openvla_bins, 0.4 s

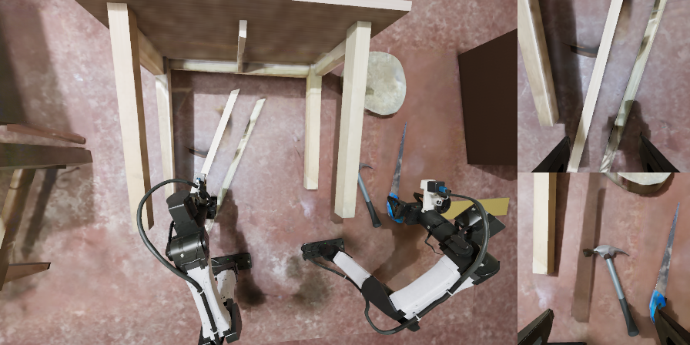R 480 83 707, -14 -52 84, 99 -9 12, 92. L -188 73 711, -8 -42 90, 99 9 13, 61. Camera 944, 12 7 -99

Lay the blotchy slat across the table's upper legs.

128 128 128 128 128 128 255 117 82 188 110 124 154 167
